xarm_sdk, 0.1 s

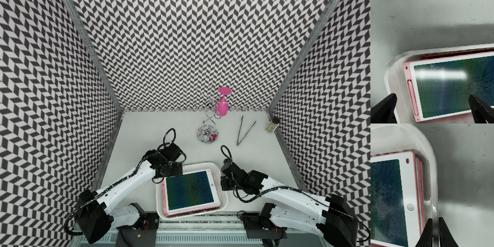R 164 -121 74, 30 27 -92, 13 -96 -24, 8. L 193 151 137, 20 -9 -98, 6 -99 10, 92. Camera -108 69 910, 63 1 -78, 0 -100 -1
right.set_servo_cartesian([164.0, -121.3, 73.8, -165.5, -18.6, 3.2])
right.set_gripper_position(71)
left.set_servo_cartesian([193.2, 151.3, 136.7, 174.0, -10.9, 4.6])
left.set_gripper_position(850)

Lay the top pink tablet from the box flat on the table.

right.set_servo_cartesian([171.6, -133.5, 67.1, -167.7, -19.1, -2.0])
right.set_gripper_position(0)
left.set_servo_cartesian([164.8, 150.7, 138.7, 177.1, -2.2, 4.1])
